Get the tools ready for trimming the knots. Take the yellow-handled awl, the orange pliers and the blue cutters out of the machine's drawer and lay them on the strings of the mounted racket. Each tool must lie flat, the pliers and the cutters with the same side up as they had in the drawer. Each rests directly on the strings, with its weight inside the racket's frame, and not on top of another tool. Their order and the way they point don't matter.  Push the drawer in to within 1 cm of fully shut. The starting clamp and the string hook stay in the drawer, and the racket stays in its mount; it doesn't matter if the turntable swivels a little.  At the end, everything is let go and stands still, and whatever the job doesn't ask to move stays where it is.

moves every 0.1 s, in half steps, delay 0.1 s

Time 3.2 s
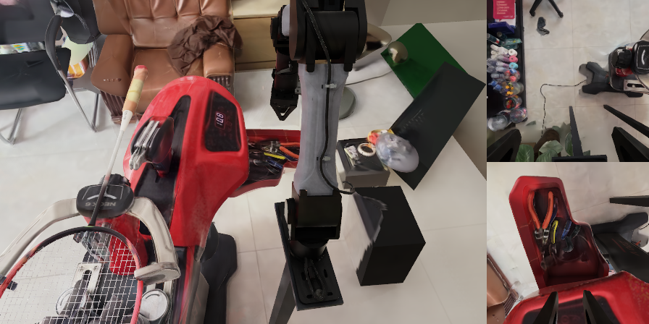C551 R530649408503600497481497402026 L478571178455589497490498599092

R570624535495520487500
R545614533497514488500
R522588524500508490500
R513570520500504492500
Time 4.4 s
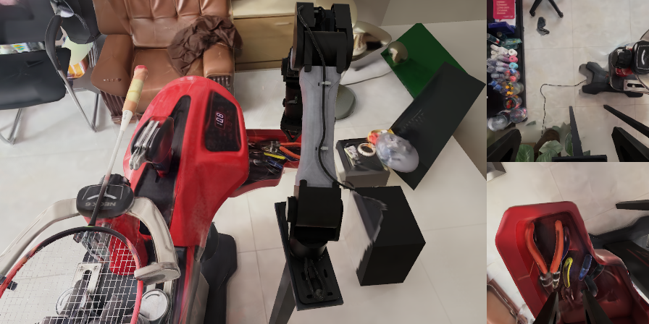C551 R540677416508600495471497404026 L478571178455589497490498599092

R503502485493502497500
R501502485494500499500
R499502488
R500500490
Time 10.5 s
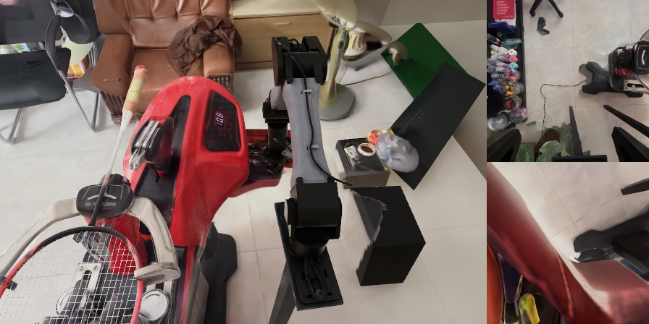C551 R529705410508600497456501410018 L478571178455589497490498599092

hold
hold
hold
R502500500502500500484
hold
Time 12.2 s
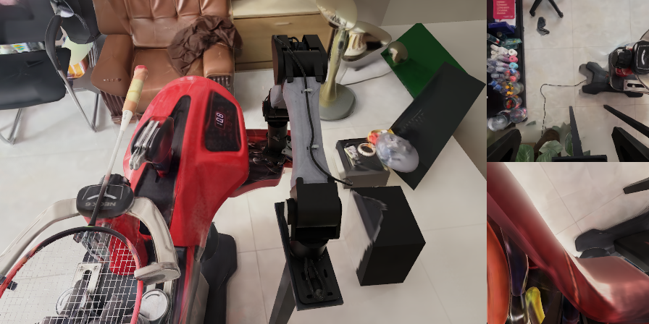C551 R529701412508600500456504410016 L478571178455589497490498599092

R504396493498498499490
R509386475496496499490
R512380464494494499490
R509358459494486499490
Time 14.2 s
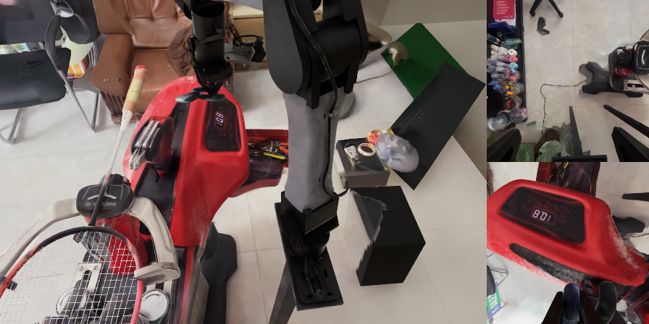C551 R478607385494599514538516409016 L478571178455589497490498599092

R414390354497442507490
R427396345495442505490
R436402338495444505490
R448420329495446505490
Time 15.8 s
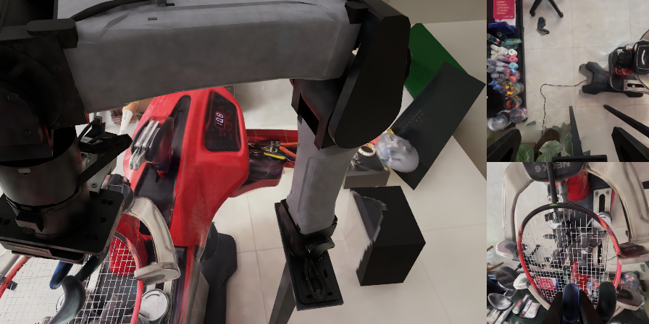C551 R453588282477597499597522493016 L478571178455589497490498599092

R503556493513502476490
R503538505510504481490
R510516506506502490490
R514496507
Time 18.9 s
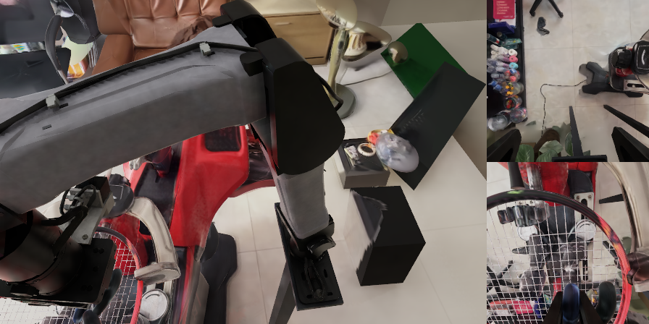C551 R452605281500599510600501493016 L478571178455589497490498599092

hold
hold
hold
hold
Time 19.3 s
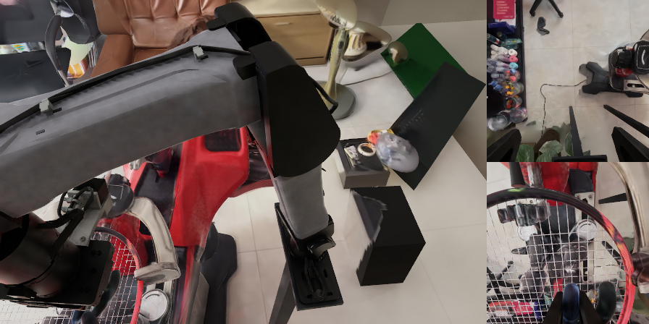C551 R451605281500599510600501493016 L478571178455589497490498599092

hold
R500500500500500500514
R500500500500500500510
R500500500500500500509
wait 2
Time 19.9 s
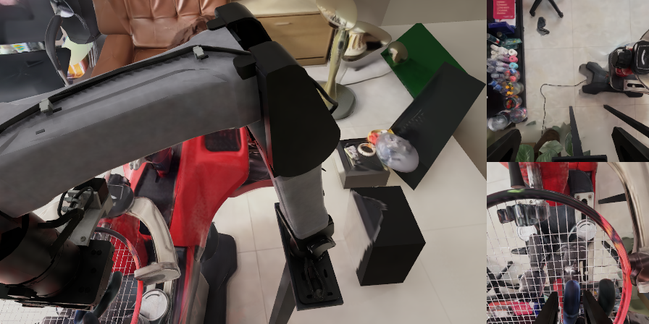C551 R452605281500599510600501493026 L478571178455589497490498599092

hold
R505470503494500512500
R509438504490500521500
R518412508486500530500
R523392511484500539500
R519390539484508539500
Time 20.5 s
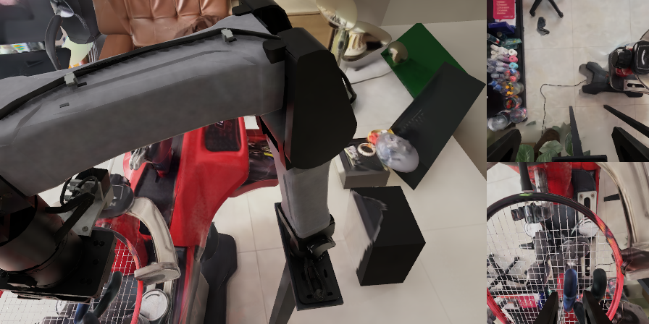C551 R453596282489599505599511493026 L478571178455589497490498599092

R514398567486514536500
R495428612489528525500
R479450647494538518500
R474486660495540503500
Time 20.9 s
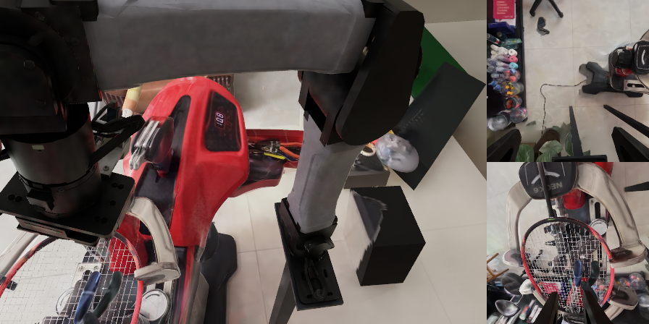C551 R454584294476597503595524480026 L478571178455589497490498599092

R473510658495536495500
R489516655492532494500
R499518652493532496500
R519508650492530500500
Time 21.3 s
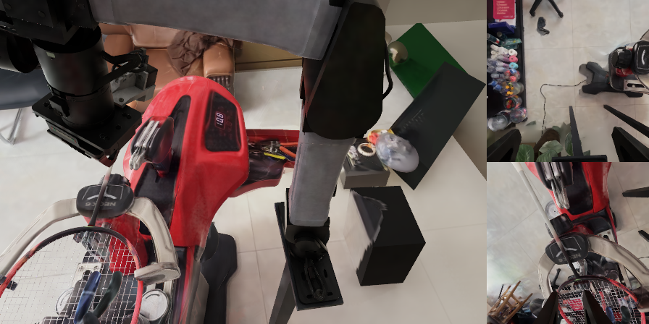C551 R452585323482598510587521454026 L478571178455589497490498599092

R528502647492532502500
R542512644493534504500
R550524642493534504500
R558542634493536504500
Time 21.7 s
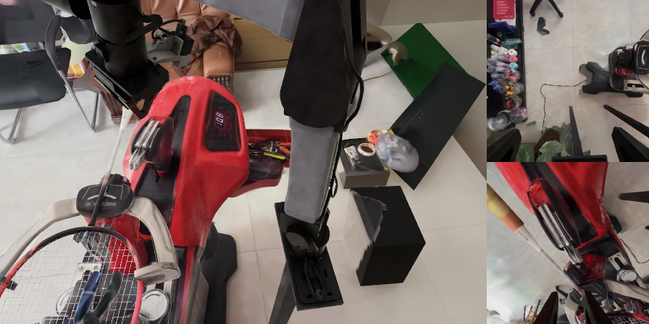C551 R460587352487598512570517431026 L478571178455589497490498599092

R562560631493538504500
R564576625493540506500
R564580627497544507500
R572580623500544510500
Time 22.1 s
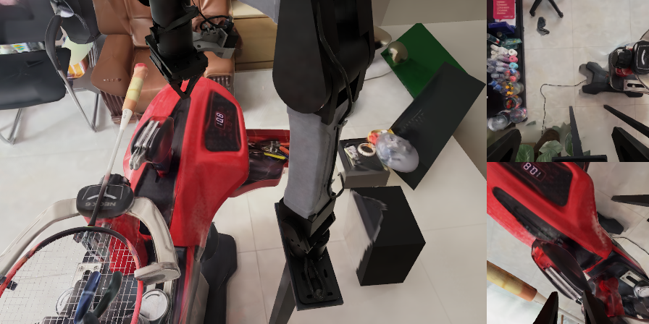C551 R476597372496599509550510414026 L478571178455589497490498599092

R578578622502546510500
R588578615505546511500
R596578611505546511500
R602586602504546509500
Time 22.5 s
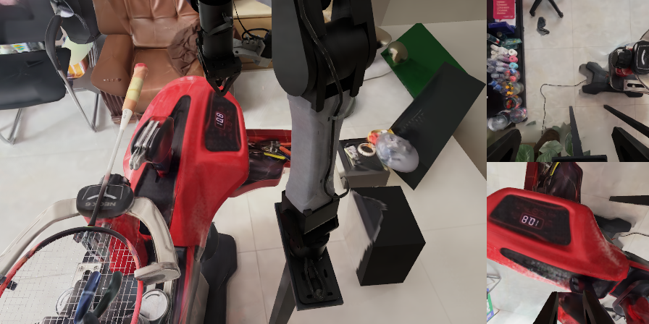C551 R493609388500600507523507403026 L478571178455589497490498599092

R604590595504544509500
R594610585506538509500
R585624581508534508500
R561644578508526506500
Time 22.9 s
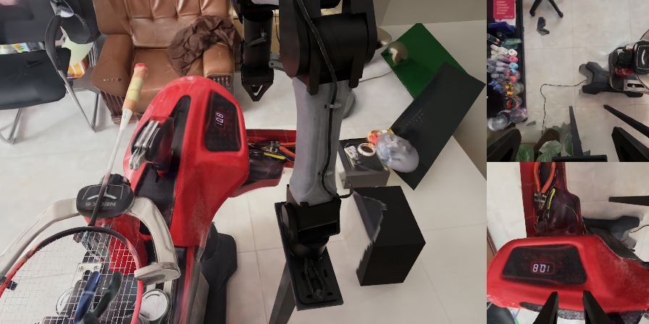C551 R512625399502600503499503400026 L478571178455589497490498599092

R545654580510520506500
R535660580512516506500
R535662578514514505500
R537660578515514505500
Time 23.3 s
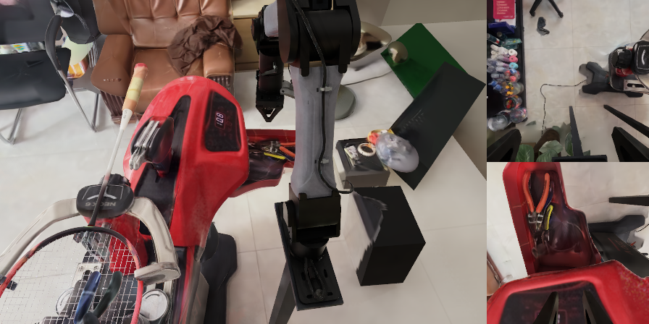C551 R519650407503600499490499401026 L478571178455589497490498599092

R539660577515514503500
R531656579517514502500
R527650588521512503500
R509628582525510502500
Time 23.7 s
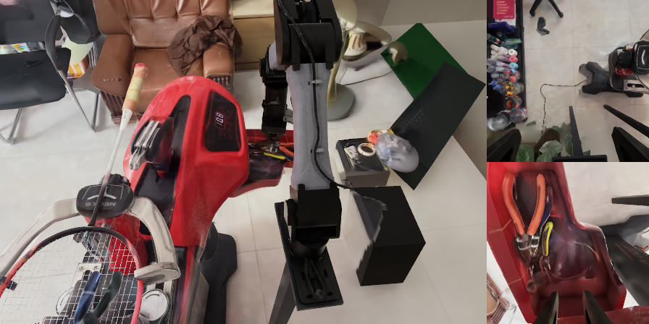C551 R524678412503600496484497401026 L478571178455589497490498599092

R496612573525508502500
R487582560525506502500
R484562553523504503500
R487534542521504501500
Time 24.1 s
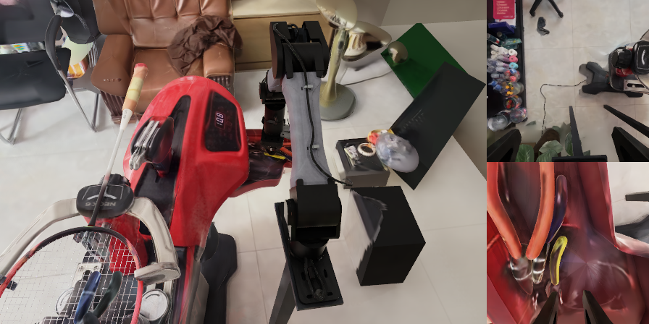C551 R524693417503600501481501402026 L478571178455589497490498599092

R490516537517502502500
R493504530515502501500
R498504525513502501500
R498506519511502502500
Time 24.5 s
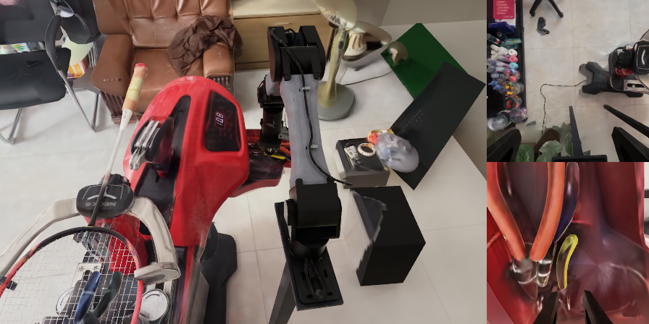C551 R523696420503600505480505402026 L478571178455589497490498599092

R498506517509500502500
R497506513506500501500
R497506507
R499504502
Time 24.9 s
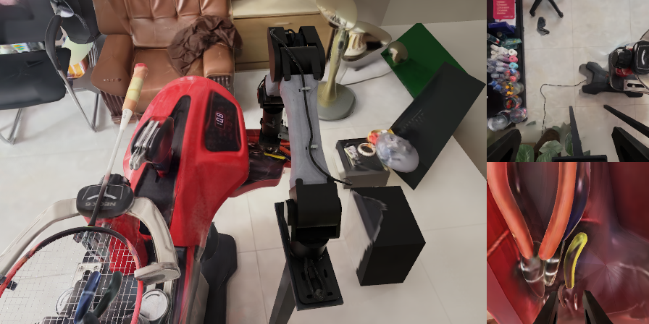C551 R523696422503600508480508402026 L478571178455589497490498599092

hold
hold
hold
hold
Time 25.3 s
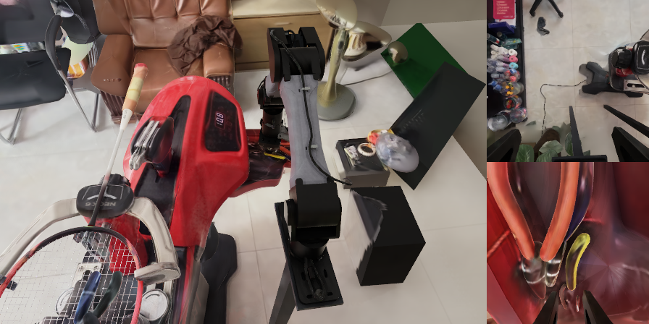C551 R523696422502600509480509402026 L478571178455589497490498599092

hold
R496510499502500500500
R491520498
R491530498
R495534495502502500500
R500530500
R504524507506502501500
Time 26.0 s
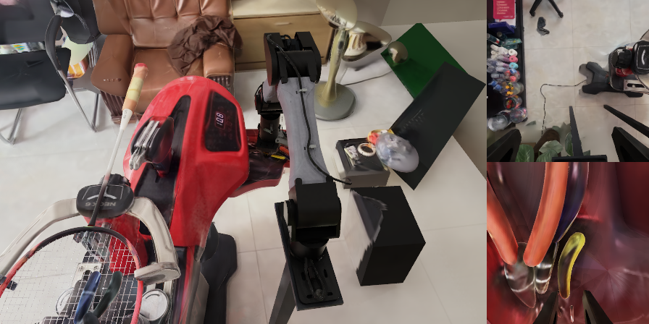C551 R521701421502600508480509402026 L478571178455589497490498599092

R504520509508502500500
R502518510508502500500
R503512505
R502508501
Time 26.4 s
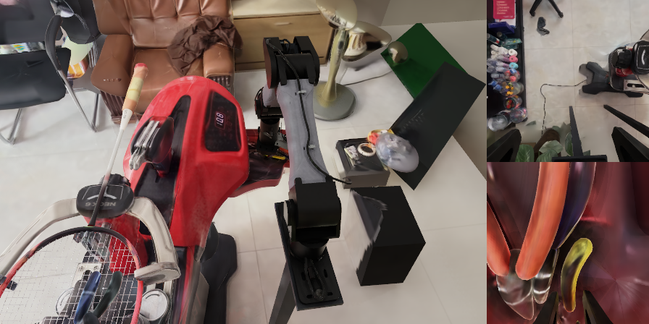C551 R521704422502599512480512403026 L478571178455589497490498599092

R503506497
R503506495
R504506493
R504506493
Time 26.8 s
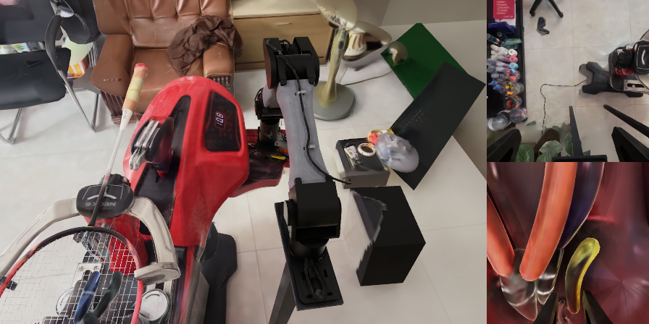C551 R521704423502599513479513403026 L478571178455589497490498599092

R504506493
R504504493
R504504493
R503502495
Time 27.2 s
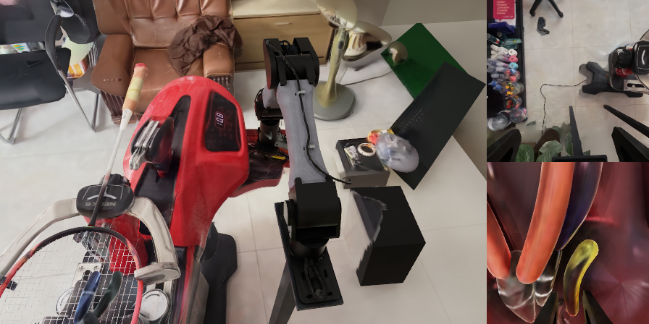C551 R521705422502599513479513403026 L478571178455589497490498599092

R503500497
hold
hold
R502498501500500500484
R500498502500500500484
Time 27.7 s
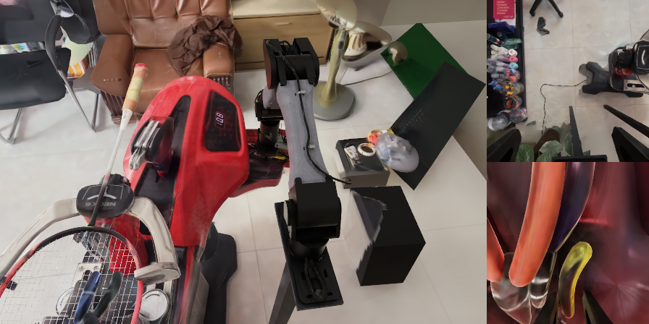C551 R521705422502599512479513403022 L478571178455589497490498599092

R500498502500500500491
hold
hold
hold
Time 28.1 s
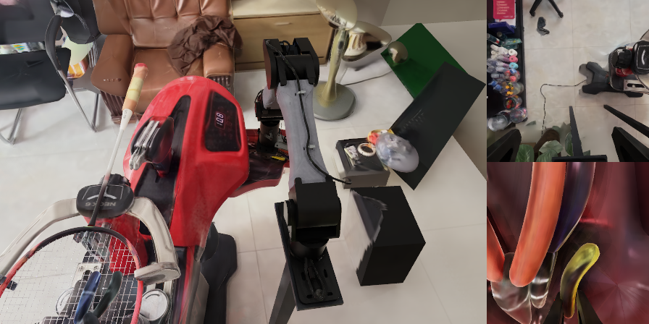C551 R521705422502599512479513403014 L478571178455589497490498599092

R500498502500500500486
hold
hold
hold
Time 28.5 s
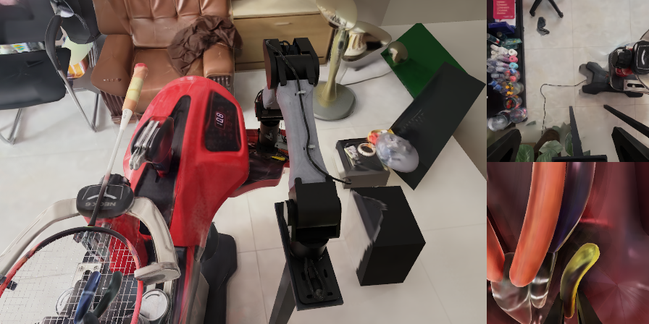C551 R521705422502599512479512403013 L478571178455589497490498599092

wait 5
R498470511
R498442519
R498428517
R500414516498500500490
R498394519502498500490
R499384513504498501490
R505374497504496501490
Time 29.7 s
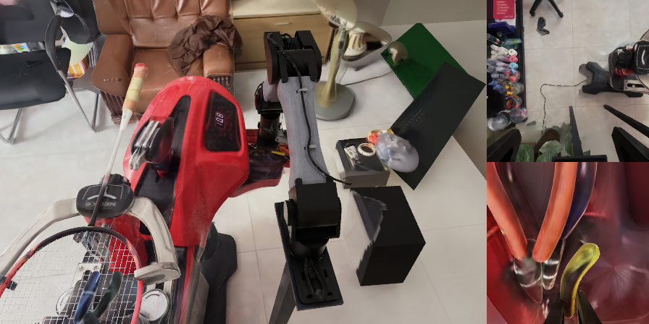C551 R521698422502599512479512403013 L478571178455589497490498599092

R511370485504494499490
R508350471502490500490
R506332464502486500490
R496314458500484502490
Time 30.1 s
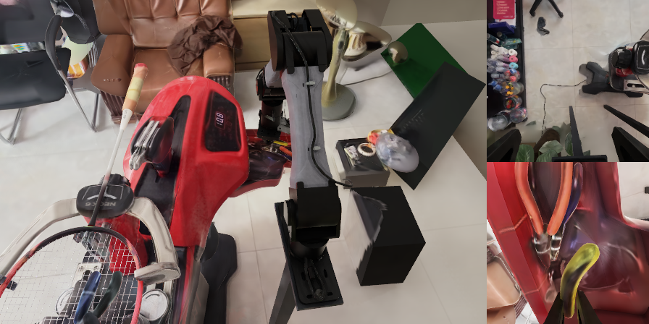C551 R521678418502599513481514403013 L478571178455589497490498599092

R487306452499482502490
R477310444495482503490
R467320430490482502490
R454328418486478503490
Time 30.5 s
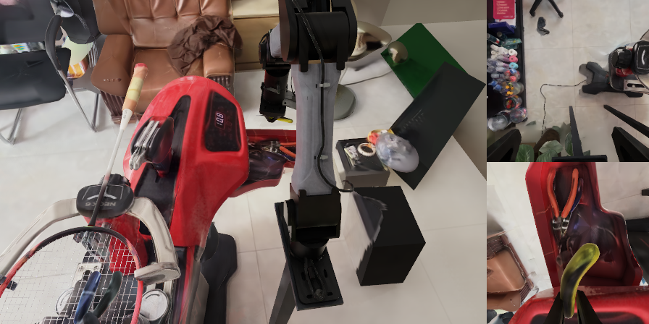C551 R521653415501598517485517403013 L478571178455589497490498599092

R446328416484476504490
R428332418487470505490
R412332422491464506490
R386354409493454506490
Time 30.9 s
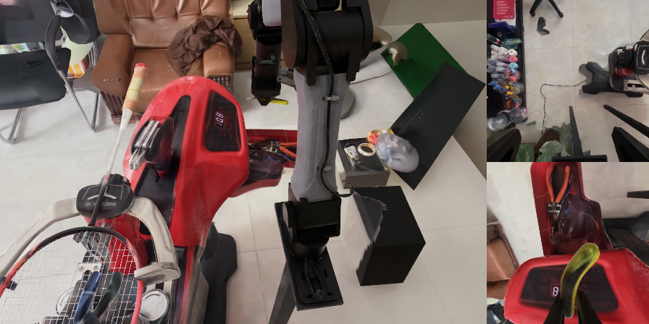C551 R511627405500599514497514401013 L478571178455589497490499599092

R372372400493448506490
R368388391495444505490
R369394389497442505490
R380392380499442506490
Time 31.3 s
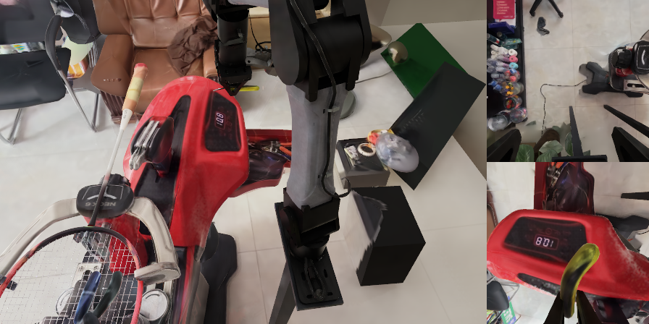C551 R492615394497599513520513403013 L478571178455589497490499599092

R386386375502442508490
R399384365502442508490
R408382359500440510490
R418390351500438508490
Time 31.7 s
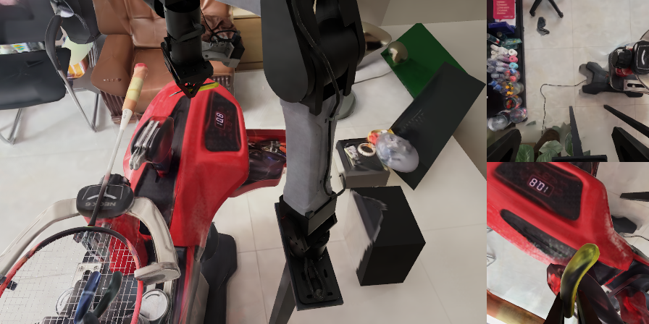C551 R468601375491599513552516416013 L478571178455589497490499599092

R424398343500436508490
R426416341500432508490
R426428341500428508490
R429442344500428508490
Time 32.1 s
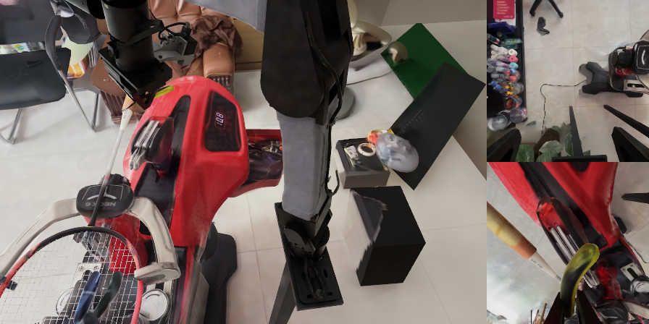C551 R452591352485598511577518439013 L478571178455589497490499599092

R429454344500428508490
R436468340499426506490
R439480336499426504490
R452478330497426505490
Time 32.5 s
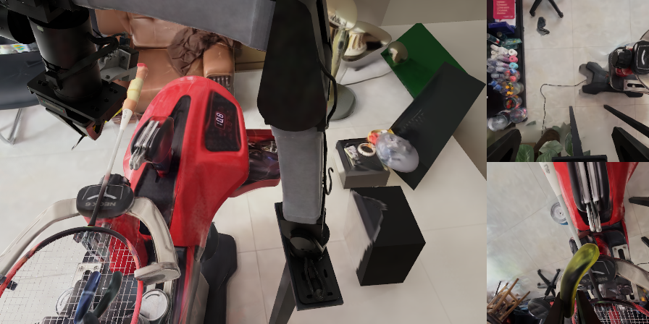C551 R441587330479598507592522467013 L478571178455589497490499599092

R460474327497426507490
R475472323498426509490
R489472320498428509490
R503476319497428507490
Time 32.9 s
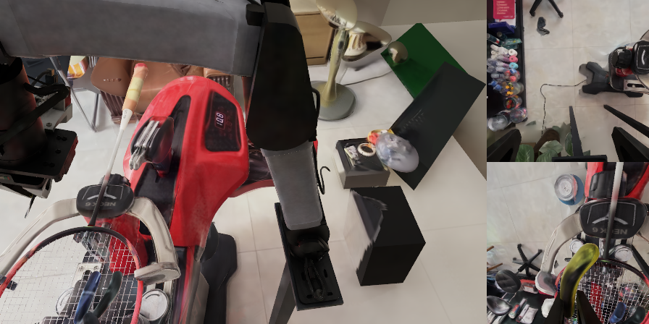C551 R433587302476597501597524504013 L478571178455589497490499599092

R509476319496430507490
R520484331497434505490
R529490341497438503490
R525510377499450496490
